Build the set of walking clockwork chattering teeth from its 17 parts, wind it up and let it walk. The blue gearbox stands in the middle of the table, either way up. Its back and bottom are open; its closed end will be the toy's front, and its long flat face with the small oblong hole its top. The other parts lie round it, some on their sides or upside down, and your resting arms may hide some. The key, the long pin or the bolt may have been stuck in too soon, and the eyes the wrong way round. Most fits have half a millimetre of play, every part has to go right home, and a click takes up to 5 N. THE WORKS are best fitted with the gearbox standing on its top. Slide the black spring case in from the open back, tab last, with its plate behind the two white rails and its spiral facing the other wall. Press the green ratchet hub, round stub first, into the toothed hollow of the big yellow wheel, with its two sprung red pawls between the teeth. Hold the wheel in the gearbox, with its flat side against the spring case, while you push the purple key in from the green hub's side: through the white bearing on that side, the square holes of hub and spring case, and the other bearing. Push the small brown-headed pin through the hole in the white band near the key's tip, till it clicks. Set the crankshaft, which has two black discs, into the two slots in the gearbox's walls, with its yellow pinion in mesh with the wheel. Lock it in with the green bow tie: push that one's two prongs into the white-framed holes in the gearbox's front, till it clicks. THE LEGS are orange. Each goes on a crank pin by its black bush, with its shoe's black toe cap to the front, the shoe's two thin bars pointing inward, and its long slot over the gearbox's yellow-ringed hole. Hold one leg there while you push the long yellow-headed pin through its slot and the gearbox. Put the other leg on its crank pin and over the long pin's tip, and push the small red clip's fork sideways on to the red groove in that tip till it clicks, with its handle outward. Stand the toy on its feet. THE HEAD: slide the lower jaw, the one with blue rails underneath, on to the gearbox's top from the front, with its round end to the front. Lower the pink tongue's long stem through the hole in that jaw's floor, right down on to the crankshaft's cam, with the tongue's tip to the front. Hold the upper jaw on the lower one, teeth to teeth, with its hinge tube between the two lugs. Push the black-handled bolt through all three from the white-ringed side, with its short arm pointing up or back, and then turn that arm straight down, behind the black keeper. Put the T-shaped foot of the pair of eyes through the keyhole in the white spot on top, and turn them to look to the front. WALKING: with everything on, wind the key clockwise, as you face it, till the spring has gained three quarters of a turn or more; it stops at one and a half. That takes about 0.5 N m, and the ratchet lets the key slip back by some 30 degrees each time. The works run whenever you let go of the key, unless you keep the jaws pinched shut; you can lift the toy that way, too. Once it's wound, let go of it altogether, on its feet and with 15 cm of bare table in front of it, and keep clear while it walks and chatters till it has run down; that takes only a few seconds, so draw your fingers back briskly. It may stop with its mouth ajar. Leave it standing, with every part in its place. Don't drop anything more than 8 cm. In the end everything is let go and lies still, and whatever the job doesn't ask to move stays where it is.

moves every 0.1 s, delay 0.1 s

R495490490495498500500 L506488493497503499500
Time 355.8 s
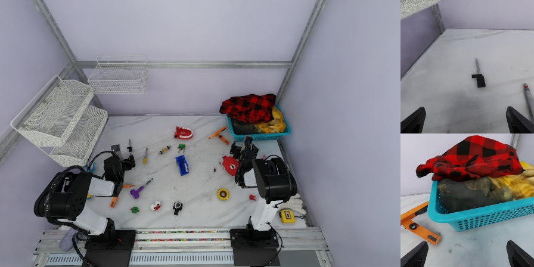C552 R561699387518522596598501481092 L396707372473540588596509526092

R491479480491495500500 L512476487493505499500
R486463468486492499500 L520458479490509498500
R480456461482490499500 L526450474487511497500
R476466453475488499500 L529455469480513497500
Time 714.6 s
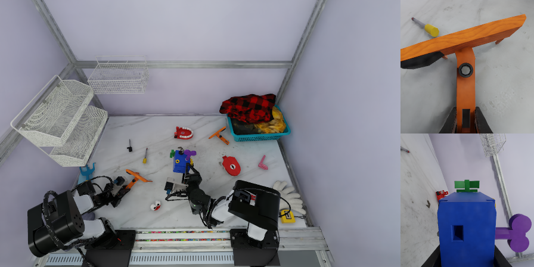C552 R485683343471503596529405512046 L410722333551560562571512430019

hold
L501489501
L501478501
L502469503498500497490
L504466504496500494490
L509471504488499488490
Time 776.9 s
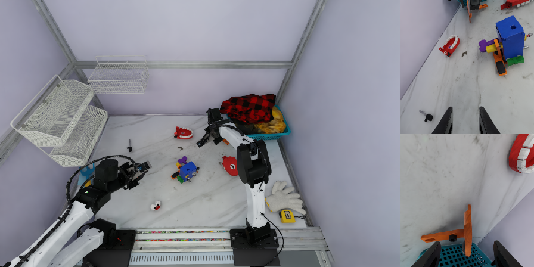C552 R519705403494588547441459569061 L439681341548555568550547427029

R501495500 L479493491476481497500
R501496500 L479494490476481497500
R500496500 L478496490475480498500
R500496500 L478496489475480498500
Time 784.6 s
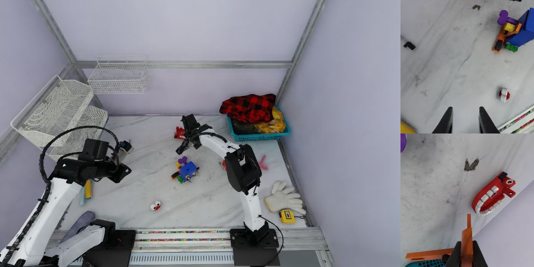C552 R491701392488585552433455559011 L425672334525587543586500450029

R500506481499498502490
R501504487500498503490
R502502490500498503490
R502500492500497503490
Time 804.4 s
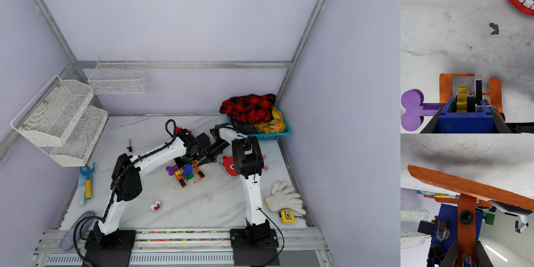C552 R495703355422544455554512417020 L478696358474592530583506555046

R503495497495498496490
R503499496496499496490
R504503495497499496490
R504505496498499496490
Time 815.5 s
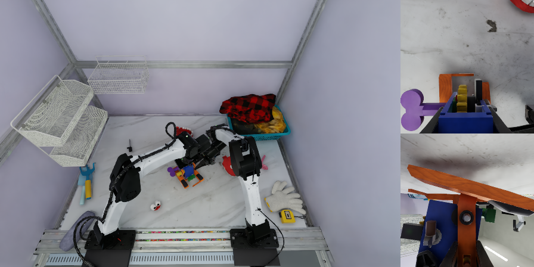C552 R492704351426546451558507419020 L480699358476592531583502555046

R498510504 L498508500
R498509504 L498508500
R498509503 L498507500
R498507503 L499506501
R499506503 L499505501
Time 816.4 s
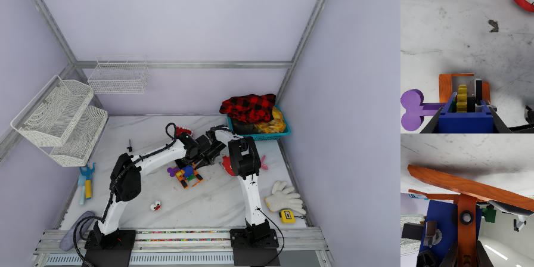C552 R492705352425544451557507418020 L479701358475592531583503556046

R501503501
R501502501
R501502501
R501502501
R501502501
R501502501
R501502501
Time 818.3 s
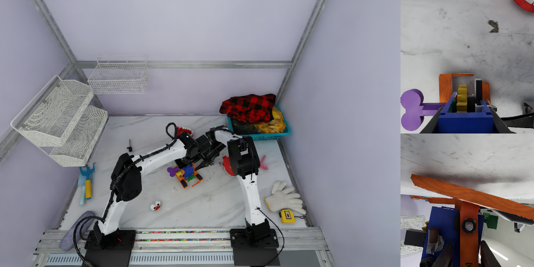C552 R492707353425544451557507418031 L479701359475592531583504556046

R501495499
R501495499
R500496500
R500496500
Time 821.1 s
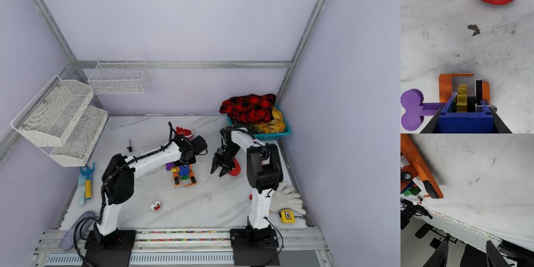C552 R520704341456579457589543489044 L478700361481590540597509524046

R527514493518475497500 L513501494497507494490
R527514494517475497500 L512501494497505493490
R528514494516474496500 L512501494497505493490
R528514493516474496500 L512501493497504493490
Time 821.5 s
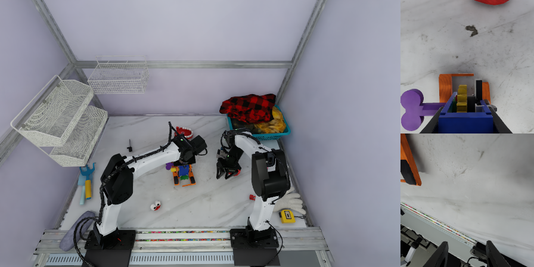C552 R528705337468587462590541517044 L478700361482589541597510521046

R529513493515473495500 L512501493496504493490
R529513494515473495500 L512501494496504493490
R529513495514473494500 L512501493496504493490
R529513494513472493500 L512501493496504493490
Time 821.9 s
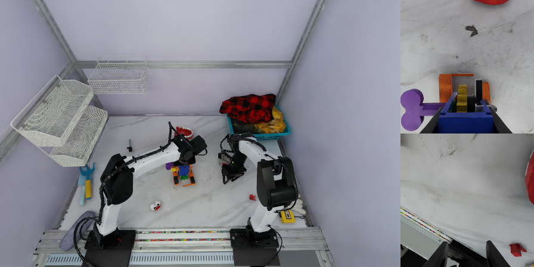C552 R536707333480593469584533543044 L478700361482589541597510521046

R529513494511472492500 L512501494496504493490
R530512495511472492500 L512501493496504493490
R531512495510472491500 L512501494496504493490
R531512495509472490500 L512501493496504493490
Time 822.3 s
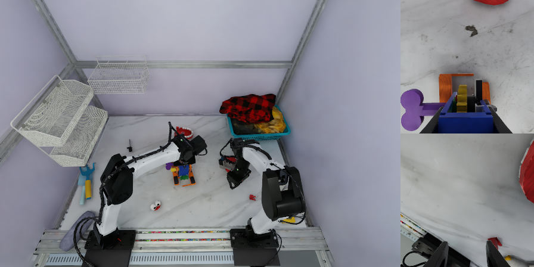C552 R544708329493597476571522567044 L478700361482589541597510521046

R530512495508472489500 L512501493496504493490
R530512495507472489500 L512501493496504493490
R523510498505480491500 L512501493496504493490
R521509499504481492500 L512501493496504493490
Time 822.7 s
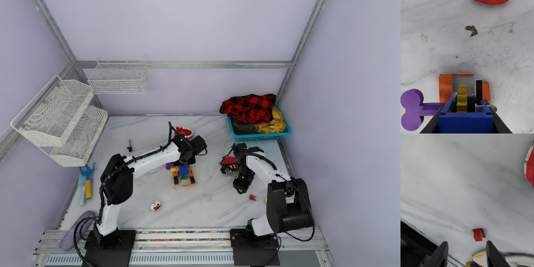C552 R552710325506599484554510584044 L478700361482589541597510521046

R519509500503483492500 L512501493496504493490
R519509497502484492500 L512501493496504493490
R516508499502487493500 L512501493496504493490
R514507500502489493500 L512501493496504493490
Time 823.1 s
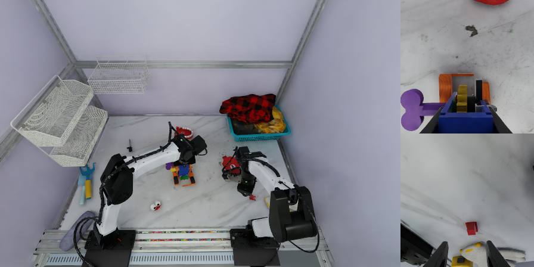C552 R556711323514598489541504591044 L478700361482589541597510521046

R513508500501490494500 L512501493496504493490
R513508499500490494500 L512501493496504493490
R513507499500490494500 L512501493496504493490
R512507499501490494500 L512501494496504493490
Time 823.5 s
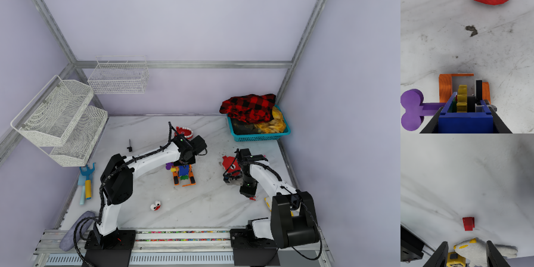C552 R559711322519598492532501595044 L478700361482589541597510521046

R511507500501492494500 L512501494496504493490
R508507501500495495500 L512501493496504493490
R506506502500497496500 L512501493496504493490
R504506502499498497500 L512501493496504493490
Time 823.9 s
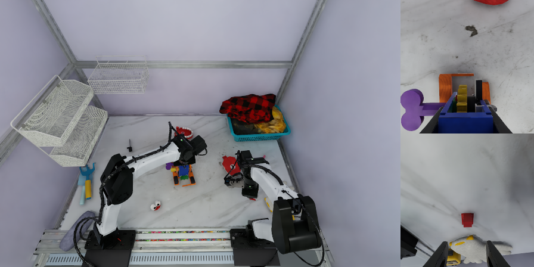C552 R561711322522597495526499597044 L478700361482589541597510520046

R504506502 L512501493497504493490
R504507501 L512501493496504493490
R503506501 L512501493496504493490
R502505500 L512501493496504493490
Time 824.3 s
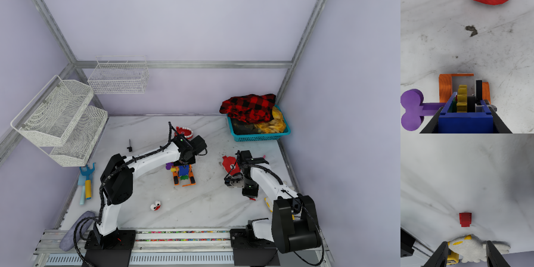C552 R562712322524597495524499597044 L478700361482589541597510520046

R501503501 L512501493496504493490
L512501493496504493490
L512501493496504493490
L512501493496504493490
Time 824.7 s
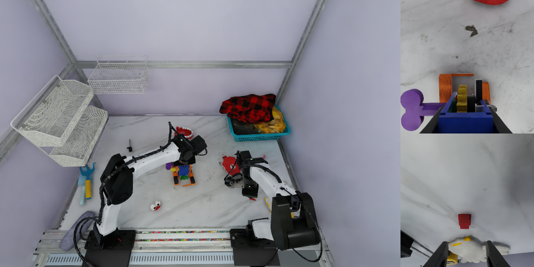C552 R562713322525597495524499597044 L478700361482589541597510520046

L512501494496504493490
L510501495497503494516
L507501496498502496516
L504501498499501498515
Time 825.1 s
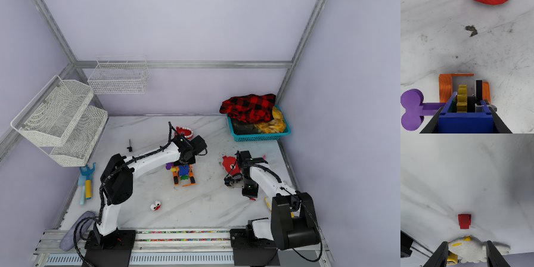C552 R562713322525597495524499597044 L479701361483590540598509520053

L497497501501500501500
L496494503503499501500
L496492502503499501500
L497491502503500501500
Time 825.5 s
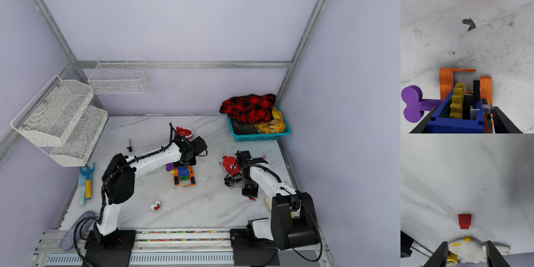C552 R562713322525597495524499597044 L479703360483591538598510519061

L497491502
L496491503
L496491503503499500500
L497491503
L497491502
L498492501
L498492501
L499493501
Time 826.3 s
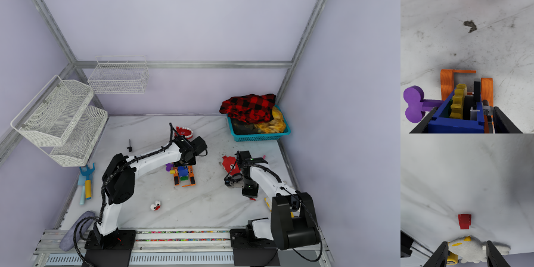C552 R562713322525597495524499597044 L479703361482590539597510520061

L499493500
L500494500
L500494500
L500497499
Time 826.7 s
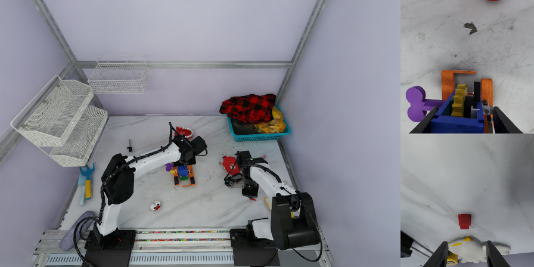C552 R562713322525597495524499597044 L479701361483590540598510520061

hold
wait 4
R500500500 L501492496
R500500499 L503482491
L505472487
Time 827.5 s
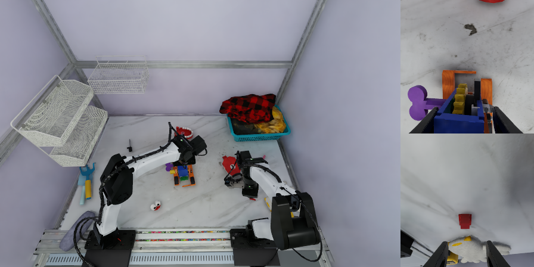C552 R562713322525597494524499597044 L478701361483590540597510520061

L508463485
L507461486501503499500
L503466487500505500500
L497475489498511501500
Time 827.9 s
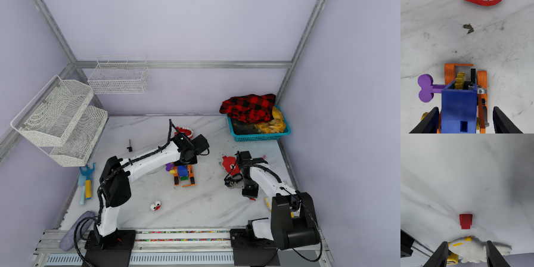C552 R562713322525597494524500597044 L481692357484590541598509519061

L495482492497517501500
L494488492496523501500
L494495492495527501500
L497499494495529500500
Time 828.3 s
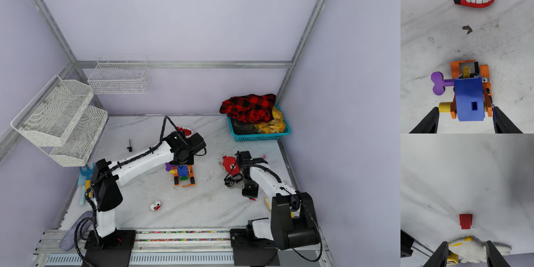C552 R562713322525597494524500597044 L478686353488590542599511505061

L499500497495530499500
L501500497495530498500
L503500497495531497500
L503501497495531497500
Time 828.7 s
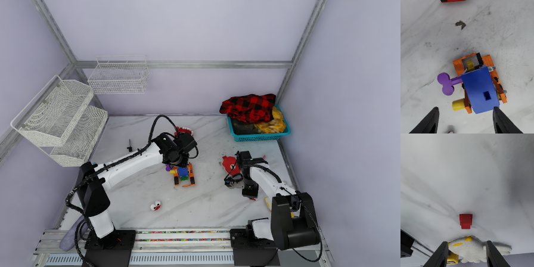C552 R562713322525597494524500597044 L474685351496592539597512480061

L504502497495532497500
L504502496495532497500
L504502496496532496500
L504503495496532496500
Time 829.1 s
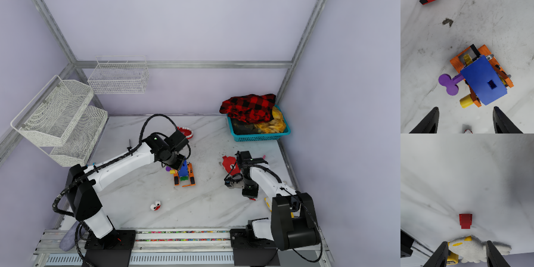C552 R562713322525597494524499597044 L471686350505594533589511455061

L504503495496533496500
L504503496496533496500
L504504496496533495500
L503505495496533495500
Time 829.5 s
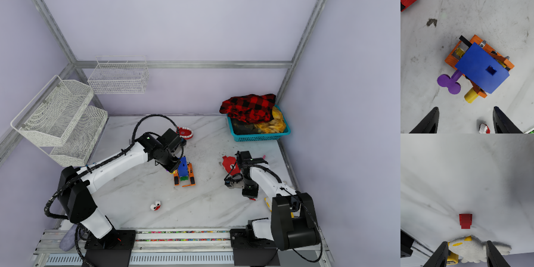C552 R562713322525597494524499597044 L468688348513596526574508433061

L503506494496533495500
L504506494497533495500
L503507493497532495500
L505504494497525495500
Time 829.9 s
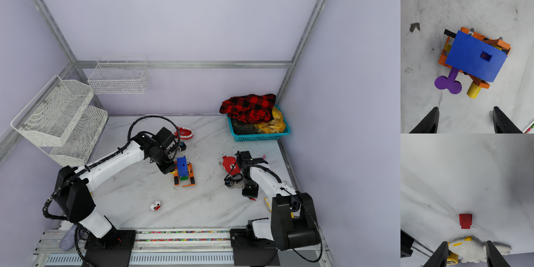C552 R562713322525597494524499597044 L465690347519597517553504416061

L505504495497522495500
L505504495497521495500
L504506494496520495500
L504506494496516496500
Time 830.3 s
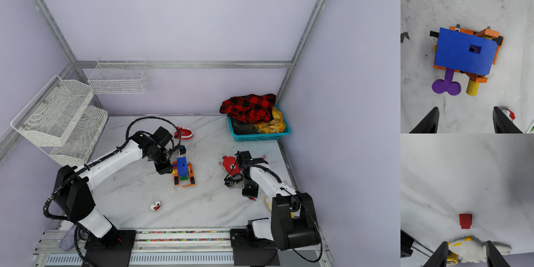C552 R562713322525597494524499597044 L464691346523597512537503407061

L504508494496515496500
L504510494495515496500
L503511494495515497500
L505509495495512497500
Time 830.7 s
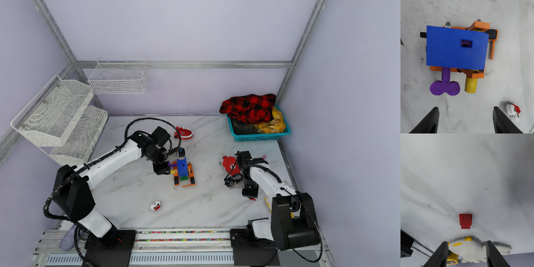C552 R562713322525597494524499597044 L463692346524597508525502403061

L506509495495509497500
L507509496495506497500
L507509496495504497500
L507509497495503497500
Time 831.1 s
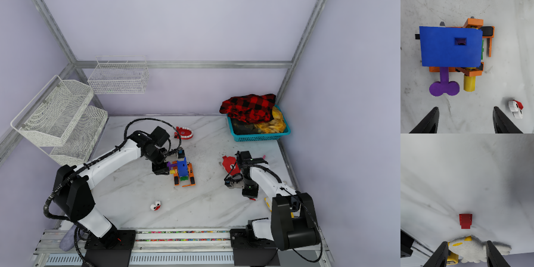C552 R562713322525597494524499597044 L462692345525597507519502402061

L507508497495503497500
L506507498495503497500
L504505499497502498500
L503501500
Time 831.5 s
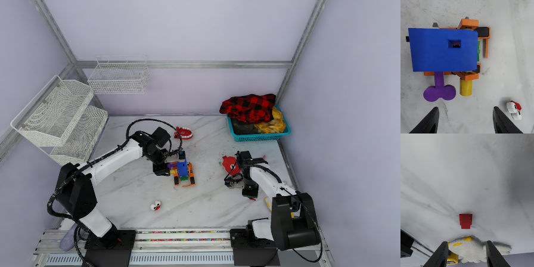C552 R562713322525597494524499597044 L463695344526596503517498402061

L502498500
L501498501
L501498501
hold
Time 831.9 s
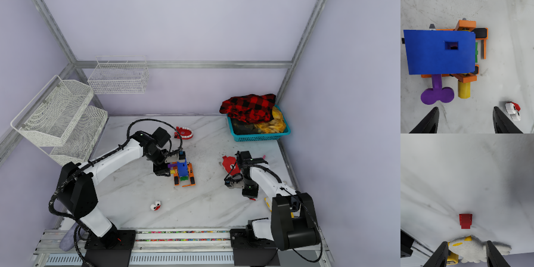C552 R562713322525597494524499597044 L464695344527596501516497401061

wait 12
R503505499500501501500 L502507502499500500479
R506511497 L504516502497501500479
R508516498500501501500 L506523502496501500488
R506517502 L507527501496501500500
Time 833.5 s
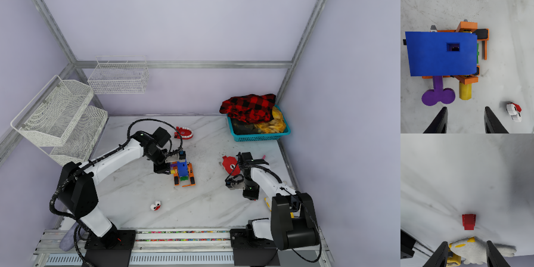C552 R564715320524597492526501597044 L464696345527596501516497401041

R504513506 L506523499497501500500
R502513507502499501500 L504520496497501500500
R502512506 L503519494497500500500
R502513505 L503520493496500500500
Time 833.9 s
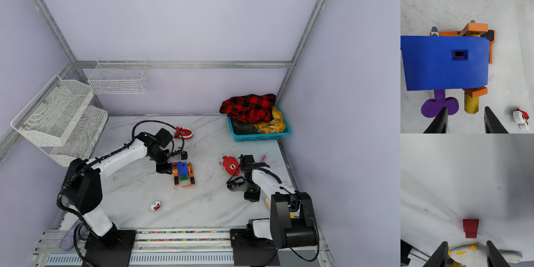C552 R565719320524597492526501596044 L466700347527596501516497401041

R502511505 L502520492496501501500
R502511505 L502517493496500501500
R502511505 L501515492496500501500
R502510504 L500513492496500501500
